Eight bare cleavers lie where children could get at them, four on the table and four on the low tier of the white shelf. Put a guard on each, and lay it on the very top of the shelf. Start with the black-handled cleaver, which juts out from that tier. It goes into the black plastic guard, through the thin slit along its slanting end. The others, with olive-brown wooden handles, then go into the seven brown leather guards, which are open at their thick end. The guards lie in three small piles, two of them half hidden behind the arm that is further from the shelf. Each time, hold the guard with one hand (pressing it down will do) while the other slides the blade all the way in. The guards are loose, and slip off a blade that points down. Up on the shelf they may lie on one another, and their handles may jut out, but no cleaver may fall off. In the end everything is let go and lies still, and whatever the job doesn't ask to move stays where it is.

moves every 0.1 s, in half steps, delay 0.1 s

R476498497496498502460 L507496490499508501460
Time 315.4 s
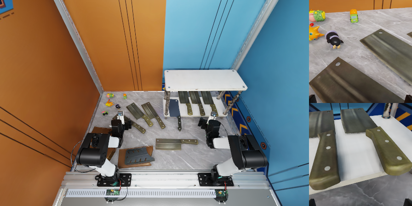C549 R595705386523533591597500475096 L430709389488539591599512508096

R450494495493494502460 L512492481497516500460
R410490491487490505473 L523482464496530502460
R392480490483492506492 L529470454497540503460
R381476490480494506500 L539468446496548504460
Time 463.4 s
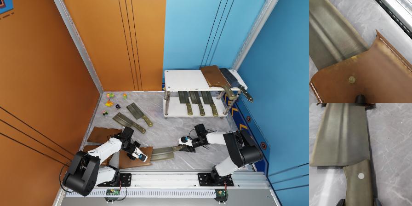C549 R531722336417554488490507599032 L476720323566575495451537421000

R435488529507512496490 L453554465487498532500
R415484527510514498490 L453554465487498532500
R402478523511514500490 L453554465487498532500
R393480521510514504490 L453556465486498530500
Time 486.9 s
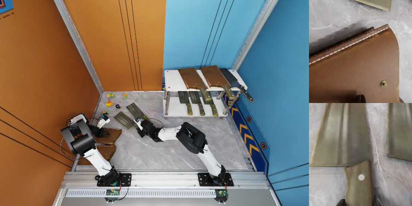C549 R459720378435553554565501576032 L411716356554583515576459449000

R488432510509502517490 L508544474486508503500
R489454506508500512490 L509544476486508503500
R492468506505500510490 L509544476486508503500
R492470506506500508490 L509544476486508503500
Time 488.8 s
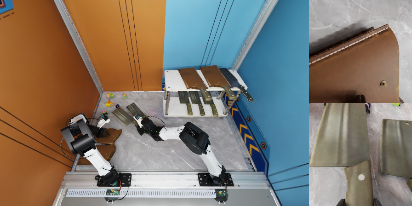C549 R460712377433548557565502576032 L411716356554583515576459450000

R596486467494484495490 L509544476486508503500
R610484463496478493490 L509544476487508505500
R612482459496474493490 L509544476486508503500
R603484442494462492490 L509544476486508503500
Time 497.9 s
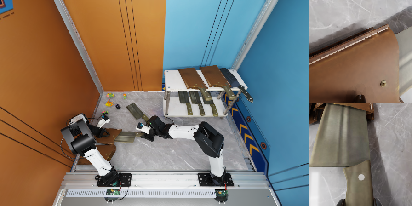C549 R465712355423563510515503599032 L411716356554583515576459450000

R431514501497504494490 L509544476487508505500
R427514506498504496490 L509544476486508503500
R428512510 L509544476486508503500
R433512514499504499490 L509544476487508505500
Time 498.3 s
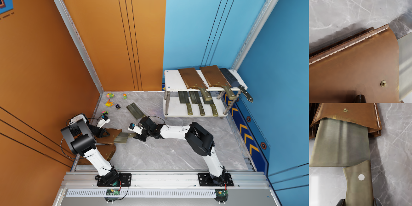C549 R451713356423563510515503599032 L411716356554583515576459450000

R438510514 L508544477487508505500
R442508512500502500490 L509544476486508503500
R456510509 L509544476486508503500
R468510505499502501490 L509544476487508505500
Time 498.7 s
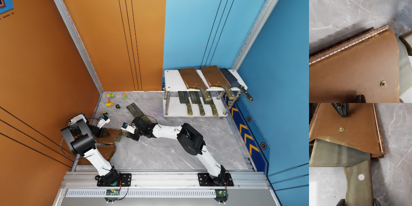C549 R441715358423563511516503599032 L411716356554583515576459450000

R479512502 L509544476487508505500
R486512503499502499490 L509544476486508503500
R490514502497502494490 L508544477487508505500
R493516499495502490490 L508544474486508503500
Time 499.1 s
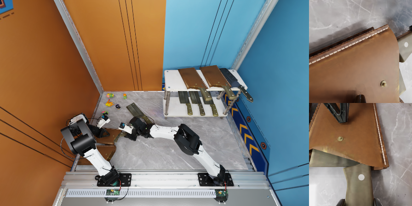C549 R437716359422562510515503599032 L411716356554583515576459450000

R494504500495502487490 L508544474486508503500
R493494499495502487490 L509544476486508503500
R489492500498502490490 L509544476487508505500
R484490499498504496490 L509544476487508505500
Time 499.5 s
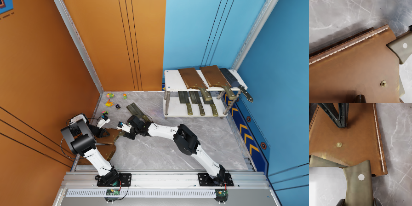C549 R436715359425566509515503599032 L411716356554583515576459450000

R480494501 L508544474485508505500
R475498501502504504490 L508544474486510506500
R469500501503504508490 L508544474486510506500
R463500501505504510490 L508544474485508505500
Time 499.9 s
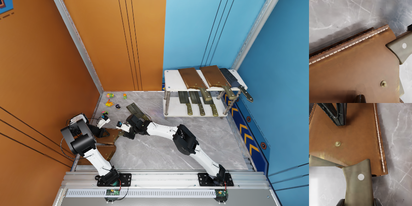C549 R435715360427568509516504599032 L411716356554583515576459450000

R465500503505502510490 L508544474486510506500
R472498507503500508490 L508544474486510506500
R482494508502502507490 L508544474486510506500
R486494506503502506490 L508544474487508505500
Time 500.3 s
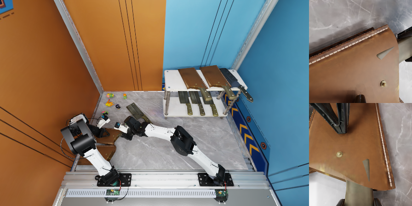C549 R431717359425566510516503599032 L411716356554583515576459450000

R490494505503500506490 L508544474487508505500
R490494505503502506490 L508544474486510506500
R490494505503502506490 L508544474485510505500
R492494506503502506490 L508544474486508506500
R490494505503500506490 L508544474486510506500
R490494505503500506490 L508544474486510506500
R490494505503502506490 L508544474485510505500
R492494506503502506490 L508544474486510506500
R490494505503502506490 L508544474486510506500
R492494506503502506490 L508544474486508506500
R492494506503502506490 L508544474486510506500
R490494505503500506490 L508544474486510506500
R492494506503502506490 L508544474486510506500
R490494505503502506490 L508544474487508505500
R492494506503502506490 L508544474486510506500
R492494506503500506490 L508544474486510506500
R492494506503502506490 L508544474486510506500
R490494505503502506490 L508544474485510505500
R492494506 L508544474486510506500
R492494506503500506490 L508544474486510506500
R492494506503502506490 L508544474486510506500
R490494505503502506490 L508544474486510506500
R492494506 L508544474485510505500
R496492504502500504490 L504514487493504502500
R500492503501500501490 L500484500500500500500
R500492503 L499462499
R500492503 L499440499
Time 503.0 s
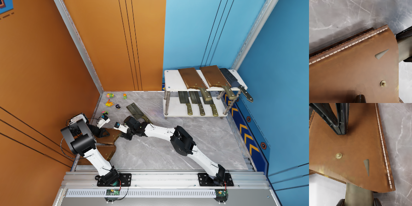C549 R431717359425566510516503599032 L410715356554583515576459450000

R501494501 L496410496502508507500
R501494501 L495386490503512511500
R497474509503500511490 L488386486508520518500
R495454512506502522490 L487398482509524519500
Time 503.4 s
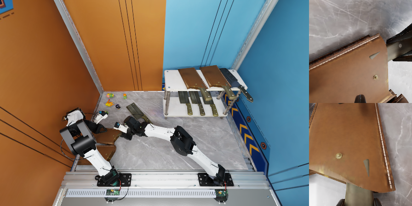C549 R431716359425565510516503599032 L407701360550585518577466446000

R507434531510508536490 L489432476506526520500
R521412544512514546490 L491456475503524517500
R544390568516522550490 L495474476502518513500
R559368595519532556490 L499480480502512510500
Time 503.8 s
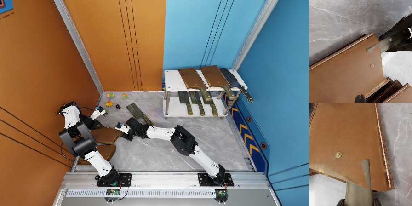C549 R433717360419557514519503598032 L404694359546587516574473438000

R571352618526540557490 L499486483502508507500
R574336629532544560490 L501486484502506507500
R577324629538546559490 L501486487502506507500
R581320622540546557490 L501486487502506507500
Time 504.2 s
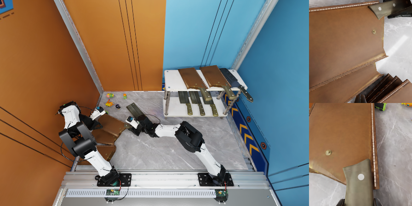C549 R447712377416543534538502592032 L404694359546588516573473437000

R585312609542546555490 L501486487503506506500
R589310599543546554490 L502486489503504506500
R591300582544544555490 L502486489503504506500
R595290569546544554490 L502486489502504504500
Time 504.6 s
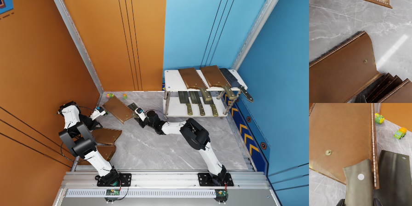C549 R459699392420525555556498583032 L404694358546588515573473437000

R594276549547540555490 L502486489502504504500
R593264535550538555490 L502486489502504504500
R591254516550534555490 L502486489503504506500
R591254502549532553490 L501486490503504506500
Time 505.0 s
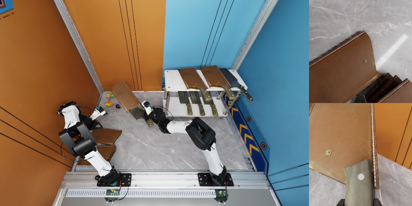C549 R469679399427503569569495573032 L404694358546588515572473436000

R587260488547528552490 L501486490502504504500
R586268478546526548490 L501490490
R584280469544524544490 L500492492
R581290463541522538490 L498492493
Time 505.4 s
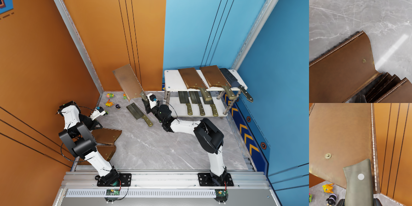C549 R476652398436479573576497565032 L404693358546588515572474436000

R579296459538522535490 L500492494
R579300459537522534490 L500492494
R576296459537520531490 L500494494
R575288455537518531490 L500494494
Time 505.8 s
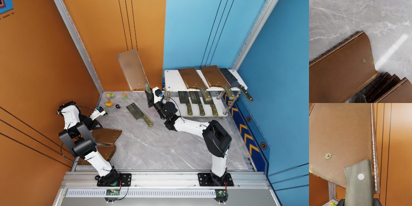C549 R483631395444463574580497559032 L404693358546588515572474436000

R576282453537518531490 L500494494
R577284452534518528490 L500494494
R576294453529518524490 L500494494
R573310456526516519490 L500494494
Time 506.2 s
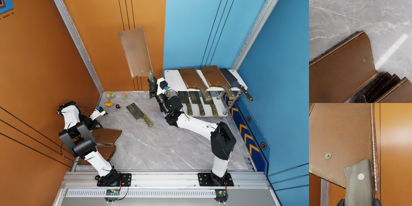C549 R489603391454444569584498555032 L404693358545588515572474436000

R568324459520516513490 L501494496
R564336464516516509490 L500494497
R550390476509514503490
R538440486503512500490
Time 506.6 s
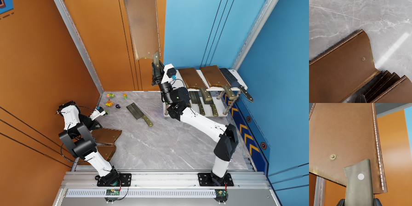C549 R496577386463432563586500551032 L404692357544588515572475435000

R524484498496510496490
R513502507493508493490
R513502507493508493490
R514498502494508495490
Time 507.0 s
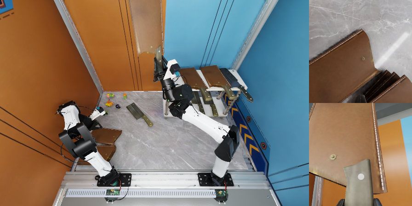C549 R497575385463432564587500550032 L404692357544588515572475435000

R516496501496508496490
R517494499497508497490
R520492499499506499490
R520492499499506499490
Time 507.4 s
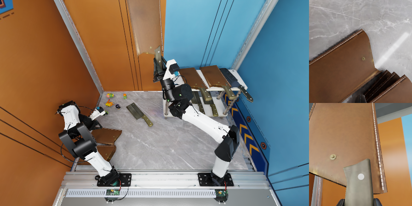C549 R497576386463433564587499550032 L404692357544588515572475435000

R518492498499506499490
R517492497499506499490
R517492497499506499490
R518492498499506499490
R518492498499506499490
R518492498499506499490
R517492497499506499490
R517492497499506499490
R515492495
R517492497
R517492497
R515492495
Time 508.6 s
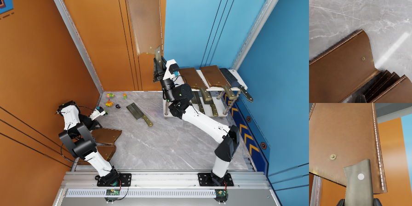C549 R497576386463434565587499549032 L404692357544588515572475435000

R515490492
R515488492
R515490492
R511492494
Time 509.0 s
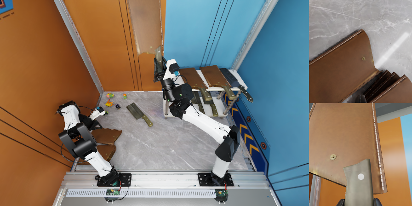C549 R498575385463434565588499548032 L404692357544588515572475435000

R510496495
R519452491503504503490
R531408485507506504490
R544368479509508505490
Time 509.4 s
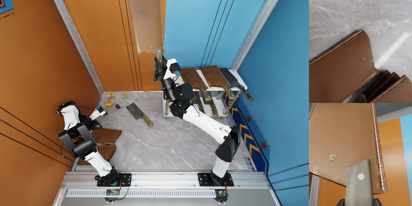C549 R499572385463434566588498547032 L404692357544588515572475435000

R553356475513510507490
R565386489503512500490
R563428515490516490490
R567486540471516478490
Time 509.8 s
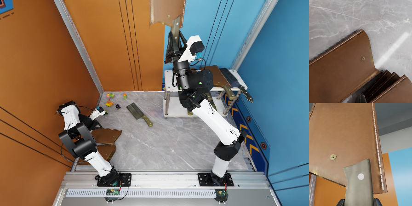C549 R517539373476421556590504543032 L404692357544588515572475435000

R571526555458516472490
R579568565448514468490
R594582555444512472490
R603592541445506479490
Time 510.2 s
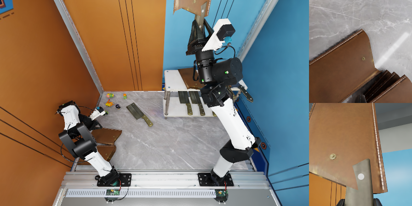C549 R536539377477433571595501531032 L404692357544588515572475435000

R607592529450502483490
R601600523451500488490
R594606525450498489490
R586614531450494489490
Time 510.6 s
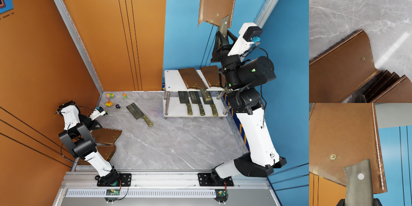C549 R560549377481451585598501522032 L404692357544588515572475435000

R583622537449494491490
R581630539449492493490
R579632538447492495490
R579628532449490496490
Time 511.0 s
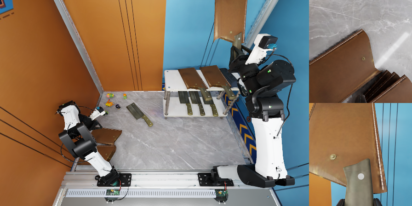C549 R580566380484474595599500517032 L404692357544588515572475435000

R580622525453490497490
R580618520455490499490
R580616517456490497490
R580614517457490496490
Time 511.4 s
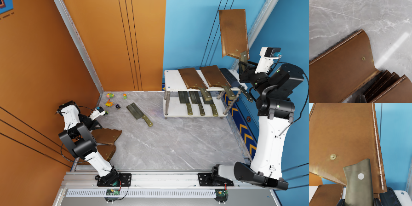C549 R597585381487499599599504513032 L404692357544588515572475435000

R582620524455488496490
R585628529453488497490
R586628525453490497490
R581626518453490497490
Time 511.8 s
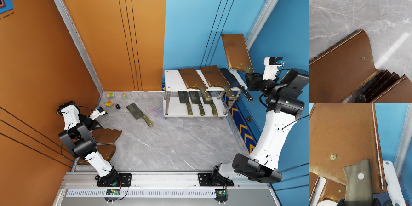C549 R614604383489524596599506510032 L404692357544588515572475435000

R577622514455490499490
R564616513457488499490
R554614512459488503490
R537602510465488503490
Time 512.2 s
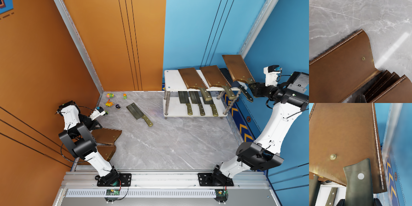C549 R628623385490547588599508508032 L404692357544588515572475435000

R526588508469492504490
R514570505476494502490
R507556507480494504490
R505548510485494505490
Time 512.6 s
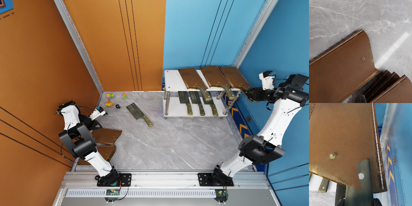C549 R631632385489557582599507508032 L404692357544588515572475435000

R505548513485496508490
R506548517486498509490
R506548522486498509490
R506548522486498509490
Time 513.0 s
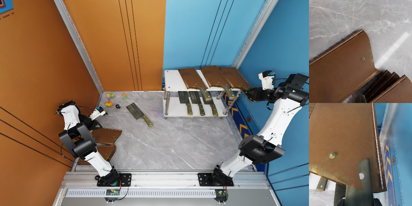C549 R631632385490558581599505509032 L404692357544588515572475435000

R506548520486498512490
R506548517486498512490
R505548515488498513490
R505548515488498513490
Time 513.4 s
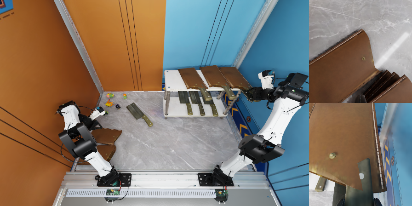C549 R632632386490558581600505509032 L404692357544588515572475435000

R505548515488498513490
R505548515486498512490
R505548515486498512490
R505548515488498513490
R505548515489498512490
R505548515489498512490
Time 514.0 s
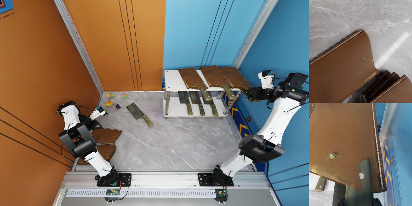C549 R632632386490558581600505509032 L404692357544588515572475435000

R505548515489498512490
R505548515489498512490
R505548515488498513490
R505548515489498512490
R503546514489498512490
R505546513488498510490
R503546511486498512490
R503546511486498512490
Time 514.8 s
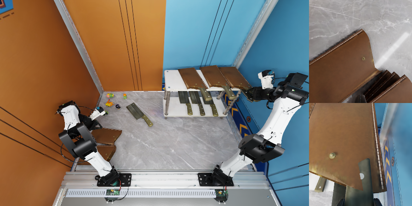C549 R632632386490558581599505509032 L404692357544588515572475435000

R497534506489498512529
R490524499492496512529
R490524499492498512525
R488524495489498512500
R490510485489498512500
